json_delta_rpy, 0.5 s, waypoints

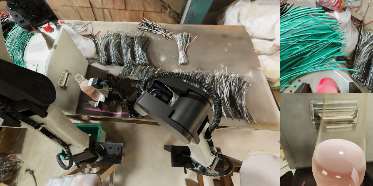R 245 252 93, 12 99 -4, 99 -12 -1, 94. L 434 384 264, 38 30 -88, 62 -79 0, 56. Camera 60 16 552, 37 4 -93, 4 -100 -3

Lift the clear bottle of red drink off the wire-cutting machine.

{"right": {"position": {"x": 10.2, "y": 8.9, "z": -0.7}, "rotation": {"roll": -0.6, "pitch": 0.2, "yaw": -1.8}}, "left": {"position": {"x": -2.3, "y": -1.9, "z": -1.8}, "rotation": {"roll": -0.5, "pitch": 0.1, "yaw": -0.6}, "grip": 0.58}}
